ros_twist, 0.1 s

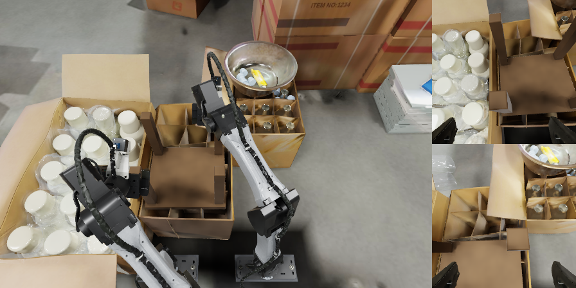R 427 9 661, 72 2 -69, -2 -100 -5, 93. L 199 239 688, 77 3 -63, -5 -99 -11, 92. Camera -108 3 1286, 55 0 -84, 0 -100 0

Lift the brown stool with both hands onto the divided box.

right_twist: {linear: {x: -0.002, y: 0.000, z: -0.004}, angular: {x: -0.02, y: 0.04, z: 0.00}}
right_gripper: {position: 0.093}
left_twist: {linear: {x: -0.002, y: 0.005, z: -0.008}, angular: {x: -0.03, y: 0.04, z: 0.03}}
left_gripper: {position: 0.093}
